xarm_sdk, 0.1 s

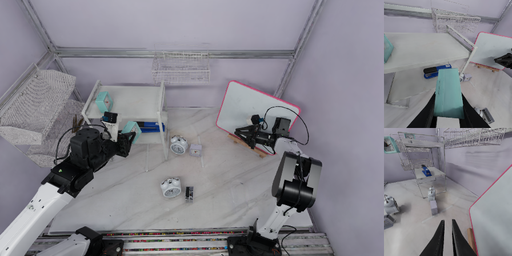R 421 -279 195, 49 85 -21, 87 -50 0, 12. L 313 162 325, 85 -38 -36, -37 -92 12, 31. Camera -124 -47 879, 64 -3 -77, -2 -100 1
right.set_servo_cartesian([420.6, -279.3, 195.1, -179.7, -78.0, 59.7])
right.set_gripper_position(114)
left.set_servo_cartesian([312.7, 162.3, 324.8, 162.1, -67.6, -5.0])
left.set_gripper_position(295)

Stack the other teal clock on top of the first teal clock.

right.set_servo_cartesian([420.6, -279.3, 195.0, -179.7, -78.0, 59.7])
right.set_gripper_position(116)
left.set_servo_cartesian([317.4, 179.7, 372.7, 163.3, -63.6, -1.0])
left.set_gripper_position(0)
